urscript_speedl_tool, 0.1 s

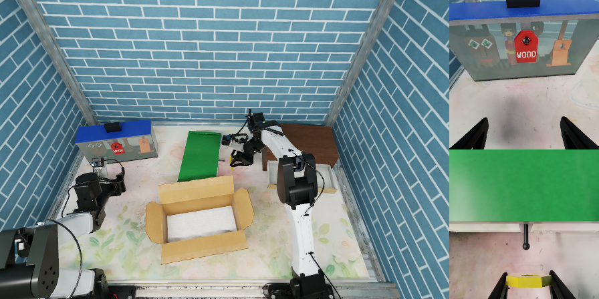R 52 806 612, -61 79 3, 7 1 100, 39. L -401 770 506, -11 41 90, 99 0 12, 75. Camera 875, 2 77 64, 100 -2 0

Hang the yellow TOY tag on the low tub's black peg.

speedl(in_tool([0.008, 0.002, 0.002, 0.00, 0.00, 0.00]), a=5) # right
rq_move(255) # right
speedl(in_tool([0.000, 0.000, 0.000, 0.00, 0.00, 0.00]), a=5) # left
rq_move(50) # left
